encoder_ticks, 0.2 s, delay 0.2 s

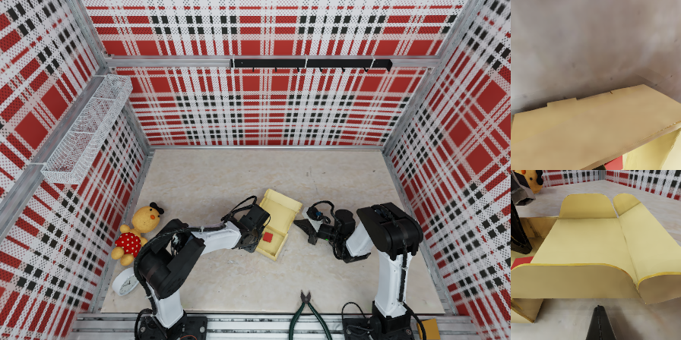R joints 13 122 31 67 -46 -18, 348 -98 26, 44 85 -29, 88 -47 -2, 0. L joints -42 103 54 -16 -5 -101, 297 62 15, 36 -20 -91, 79 -45 41, 0. Camera -96 57 911, 62 1 -78, 1 -100 0
2199,3439,2396,2805,1520,1845,0,1572,3221,2660,1863,1988,903,0

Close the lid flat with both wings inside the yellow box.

2224,3455,2426,2812,1561,1871,0,1577,3235,2660,1864,1998,912,0
